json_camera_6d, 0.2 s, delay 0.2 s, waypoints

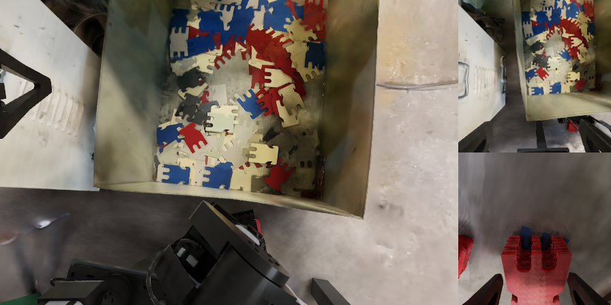R 48 223 737, 9 16 98, -23 -96 18, 71. L -222 -69 246, 17 -28 95, 98 14 -13, 92. Camera 803, -8 -17 -98
{"right": {"position": [0.048, 0.223, 0.737], "rotation": [-0.969, 0.241, 0.050, -0.228, -0.957, 0.181], "gripper": 0.071}, "left": {"position": [-0.222, -0.069, 0.246], "rotation": [0.095, -0.951, -0.295, 0.981, 0.140, -0.132], "gripper": 0.092}}

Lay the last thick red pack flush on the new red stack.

{"right": {"position": [0.046, 0.224, 0.740], "rotation": [-0.970, 0.238, 0.040, -0.228, -0.957, 0.179], "gripper": 0.071}, "left": {"position": [-0.222, -0.068, 0.246], "rotation": [0.096, -0.950, -0.296, 0.981, 0.141, -0.133], "gripper": 0.092}}
